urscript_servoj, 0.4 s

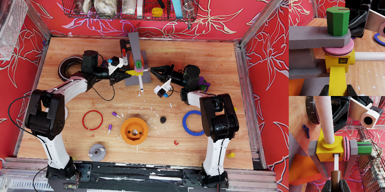R joints 13 125 65 61 -60 -88, 460 -53 146, 31 95 0, 2 -1 100, 13. L joints -11 119 74 9 63 32, 448 65 127, 19 -94 -27, -98 -20 1, 21. Camera 24 -38 890, 38 2 -93, 5 -100 -1
servoj([0.2305, 2.1872, 1.1325, 1.0714, -1.0486, -1.5305]) # right
rq_move(218) # right
servoj([-0.1957, 2.0806, 1.2940, 0.1578, 1.0969, 0.5563]) # left
rq_move(198) # left

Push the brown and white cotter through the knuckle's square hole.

servoj([0.2679, 2.1874, 1.1332, 1.0692, -1.0098, -1.5324]) # right
rq_move(229) # right
rq_move(199) # left
